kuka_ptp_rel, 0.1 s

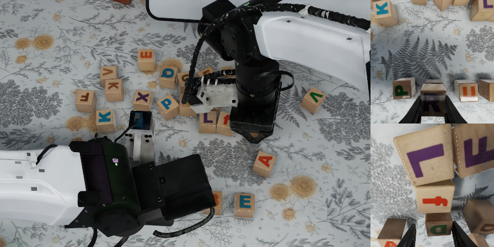R joints 39 119 90 -66 4 -41, 294 -82 32, -4 -12 -99, 98 -17 -1, 48. L joints -71 82 47 -47 -26 -69, 154 89 62, 46 1 -89, 0 -100 -1, 29. Camera -99 -1 724, 49 5 -87, 7 -100 -2

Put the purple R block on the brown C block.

R: PTP_REL {A1 0.03, A2 -0.04, A3 -0.08, A4 0.08, A5 0.00, A6 0.03}
L: GRIP(17.5)
